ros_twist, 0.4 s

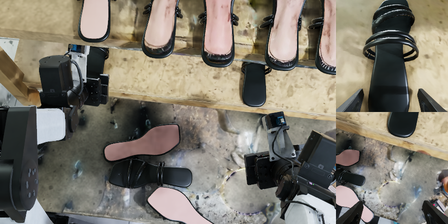R 258 -222 281, 53 14 -84, 27 -96 0, 86. L 421 199 260, 73 -9 -68, -8 -100 4, 80. Camera 55 -22 1069, 34 3 -94, 9 -100 0

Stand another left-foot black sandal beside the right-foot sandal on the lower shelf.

right_twist: {linear: {x: -0.050, y: 0.066, z: -0.090}, angular: {x: -0.02, y: 0.13, z: 0.32}}
right_gripper: {position: 0.086}
left_twist: {linear: {x: -0.126, y: 0.006, z: 0.013}, angular: {x: 0.01, y: 0.01, z: -0.01}}
left_gripper: {position: 0.080}
